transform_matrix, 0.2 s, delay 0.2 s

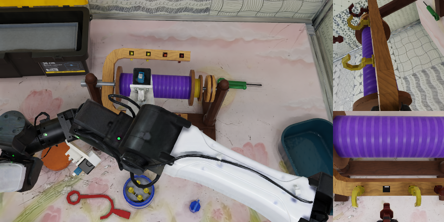R 257 6 246, 61 -5 -79, -5 -100 2, 5. L 307 104 174, 39 -92 3, 40 15 -90, 17. Camera -3 -11 843, 43 -4 -90, -1 -100 4
right matrix: 0.789 -0.045 0.613 0.257 -0.022 -0.999 -0.045 0.006 0.614 0.022 -0.789 0.246; gripper: 0.005
left matrix: -0.829 0.403 0.388 0.307 -0.361 0.145 -0.921 0.104 -0.427 -0.904 0.025 0.174; gripper: 0.017

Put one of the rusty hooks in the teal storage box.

right matrix: 0.783 -0.045 0.620 0.257 -0.031 -0.999 -0.033 0.006 0.621 0.007 -0.784 0.250; gripper: 0.000
left matrix: -0.829 0.403 0.387 0.306 -0.360 0.145 -0.922 0.104 -0.427 -0.904 0.025 0.174; gripper: 0.000
